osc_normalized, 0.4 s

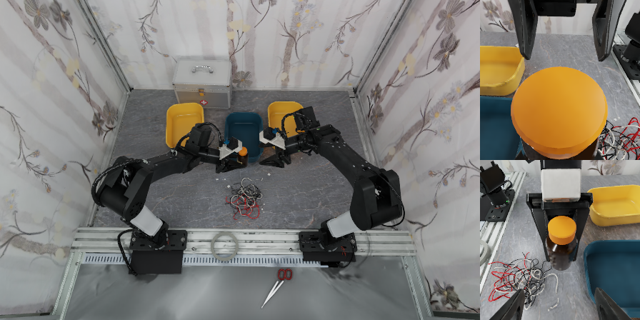R 255 -67 197, -2 85 -52, 100 1 -2, 68. L 256 10 143, 2 -92 -39, -100 -3 3, 40. Camera -193 6 963, 48 1 -88, 1 -100 0

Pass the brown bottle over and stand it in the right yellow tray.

[-0.007, 0.003, 0.000, 0.003, 0.008, 0.005, -0.41, 0.003, -0.001, -0.001, 0.000, 0.000, 0.000, 1.00]
